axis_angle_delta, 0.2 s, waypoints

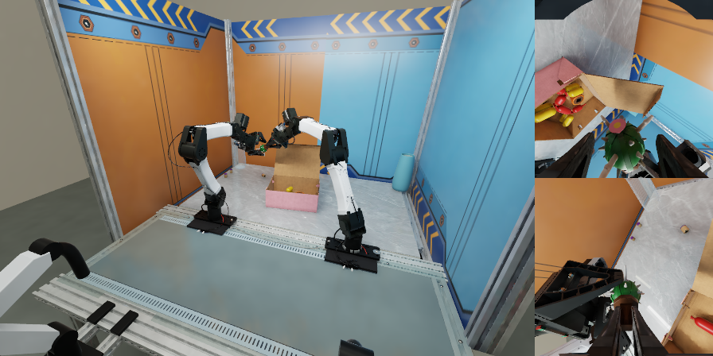R 335 163 289, 18 81 -56, 47 -57 -67, 14. L 337 196 268, 70 -49 -53, 63 7 77, 72. Camera -828 -270 634, 86 33 -39, 36 -93 0

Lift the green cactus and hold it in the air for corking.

right rotation: 0.22 0.58 0.78 0.1; gripper: 0.0
left position: -2.2 1.4 1.5; rotation: 0.01 0.74 -0.67 0.3; gripper: 7.2
